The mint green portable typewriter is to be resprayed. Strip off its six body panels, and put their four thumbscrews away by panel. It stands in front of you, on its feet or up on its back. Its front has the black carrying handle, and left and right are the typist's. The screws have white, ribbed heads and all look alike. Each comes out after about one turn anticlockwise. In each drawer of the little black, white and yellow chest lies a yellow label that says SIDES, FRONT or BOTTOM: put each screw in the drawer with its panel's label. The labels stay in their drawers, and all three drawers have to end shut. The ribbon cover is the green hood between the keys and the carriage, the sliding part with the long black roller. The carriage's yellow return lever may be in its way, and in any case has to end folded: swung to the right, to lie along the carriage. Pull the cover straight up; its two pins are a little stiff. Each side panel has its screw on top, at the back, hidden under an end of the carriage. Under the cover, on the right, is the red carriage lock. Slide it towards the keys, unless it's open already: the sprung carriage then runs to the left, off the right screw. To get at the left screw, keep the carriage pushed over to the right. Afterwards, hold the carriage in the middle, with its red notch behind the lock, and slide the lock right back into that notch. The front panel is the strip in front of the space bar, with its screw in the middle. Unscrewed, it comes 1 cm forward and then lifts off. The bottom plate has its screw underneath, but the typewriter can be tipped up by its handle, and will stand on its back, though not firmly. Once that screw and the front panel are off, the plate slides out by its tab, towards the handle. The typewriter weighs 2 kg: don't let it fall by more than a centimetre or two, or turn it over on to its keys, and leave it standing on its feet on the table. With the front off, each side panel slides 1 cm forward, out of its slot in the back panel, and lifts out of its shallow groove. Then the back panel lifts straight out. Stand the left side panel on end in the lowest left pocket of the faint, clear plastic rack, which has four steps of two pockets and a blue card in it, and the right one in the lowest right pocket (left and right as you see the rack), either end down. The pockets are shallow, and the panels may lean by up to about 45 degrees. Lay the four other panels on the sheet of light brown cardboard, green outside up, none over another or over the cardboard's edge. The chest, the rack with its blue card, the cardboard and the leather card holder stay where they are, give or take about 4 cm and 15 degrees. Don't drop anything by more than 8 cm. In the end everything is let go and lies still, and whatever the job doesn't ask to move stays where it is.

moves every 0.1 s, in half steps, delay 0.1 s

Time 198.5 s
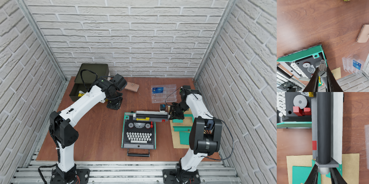C552 R551703354465594501504500600022 L468683365513597521524477594018

R498502497 L372400554524484503490
R460502498 L361420555524484503490
R424502499 L356436559524484503490
R393502501 L352462561527484503490
R384502500498506504490 L356480566528486502490
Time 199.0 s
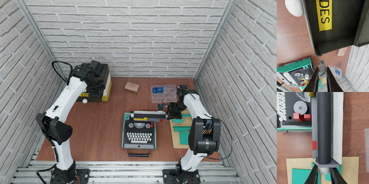C552 R545703355466594501502500600022 L441672378507594532510467594018

R384502500498508504490 L387490559528492502490
R384502500496508505490 L419492556529496499490
R382502502496508505490 L446490552528500498490
R380502503496508508490 L453488547528500498490
R399502502496508508490 L469486539527500496490
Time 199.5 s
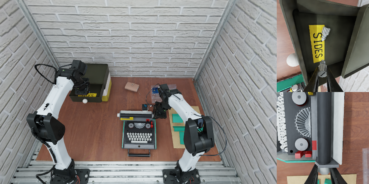C552 R524703356467594502502499600022 L420677387502593538503462593018

R418502501496508508490 L477488530524500496490
R450502501496508508490 L493490525522502497490
R468502500496506508490 L499488523521502495490
R483502500496506508490 L499484520519502496490
R484502499496506508490 L498480518519500496490
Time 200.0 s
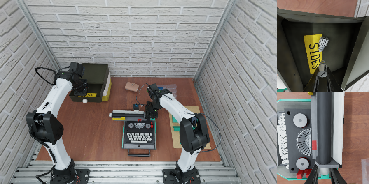C552 R513703356467595502502499600022 L416682390501591540503460591018

R484502499496506508490 L498480518519500496490
R484502499496506508490 L497482517518500497490
R484502499496506508490 L497482514517500496490
R484502499496506508490 L497482514517500496490
R484502499496506508490 L496484512517500496490
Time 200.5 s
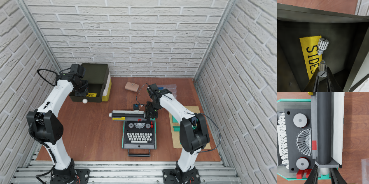C552 R513703356467595502502498600022 L416685392501591542503458591018

R484502499496506508490 L497484514515500497490
R484502499496506508490 L498490511513500498490
R484502499496506508490 L498492511513500498490
R484502499496506508490 L497492509512500496490
R484502499496506508490 L497490507510500498490
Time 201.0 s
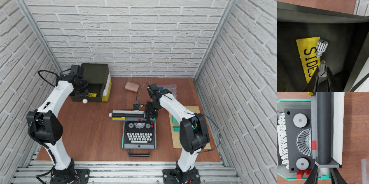C552 R513703356467595502502498600022 L416686393502590544503456590018

R484504499496506508490 L498490504508500497490
R484502499496506508490 L498490504508500497490
R484502499496506508490 L498490504508500497490
R484502499496506508490 L498490504508500497490
R484502499496506508490 L498490501506500498490
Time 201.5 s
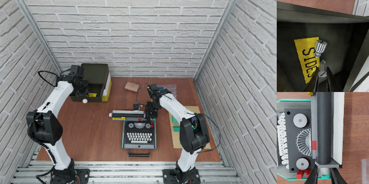C552 R513703356467595502502498600022 L416686393502589546502454589017

R484502499496506508490 L498490501
R484502499496506508490 L498490501
R484502499496506508490 L498492501
R484502499496506508490 L500492500
R484502499496506508490 L501492502
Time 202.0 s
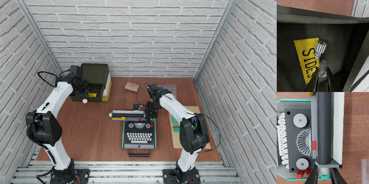C552 R513703356467595502502498600022 L415686393503588547502453588017

R484502499496506508490 L501492502
R484502499496506508490 L501492502
R484502499496506508490 L501494502
R484502499496506508490 L501494502
R484502499496506508490 L501496502
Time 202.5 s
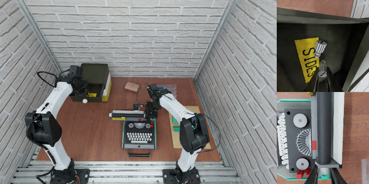C552 R513703356467595502502498600022 L415685393503588547502453588017

R486502500496506508490
R486502500496506508490
R484502499496506508515 L499498503500500500516
R484502499496506508515 L501498502500500500516
R484502499494508509512 L501498502500500500513
R481494486490506514500
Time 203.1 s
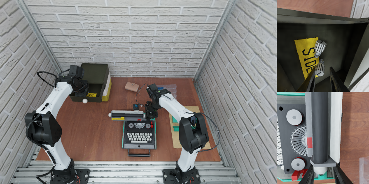C552 R514705358471595504502496600036 L415685393503588547502453588032

R481494486490506514500
R481494486490506514500
R487458485501508519500 L498446487503500501500
R494424485512510524500 L495398472
R504420461512542524500 L472400427517500500500
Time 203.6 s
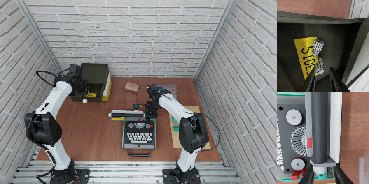C552 R514704358470595505502495600036 L415681394503587549502451587032

R510422437507572524500 L448432383529500499500
R517446415497602524500 L427488346533500499500
R516468414491618526500 L423500364545502498500
R515488417487628531481 L453528433539506500500
R519500421490634534481 L480558482527508501500
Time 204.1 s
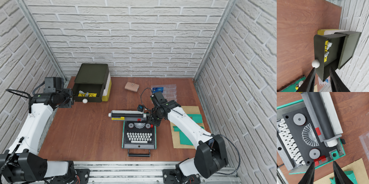C552 R520697345474593525544489589032 L403671367500576565499435576032

R519510426494638541489 L503578525514510500500
R520516430499640544500 L506596533507508500500
R522520434503642549500 L507564570507506500500
R523524438505642550500 L506538608507504500500
R514510461504608541500 L505516637507502500500
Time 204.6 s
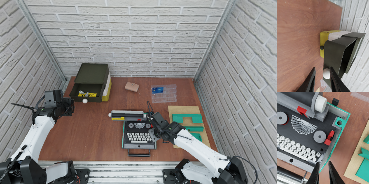C552 R525704329486590541594498535018 L401684368502572569500431572032

R509500482501576533500 L508498648510502500500
R505490497501548526500 L508484645513500501500
R501492494499528520500 L506484642514500500500
R496492491497516517500 L505484616513498498500
R493492490497510517500 L505488591512498499500
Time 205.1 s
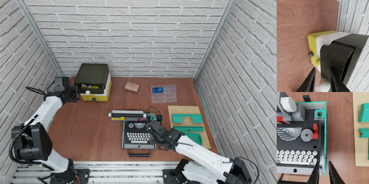C552 R527705327494588548600507500018 L402686393504573569502431573032

R490492490496506515500 L504492555509498499500
R490494490496502512500 L505498535507498500500
R492500488496500508500 L505504521
R494502492496498505500 L505506518
R497502492 L505506518
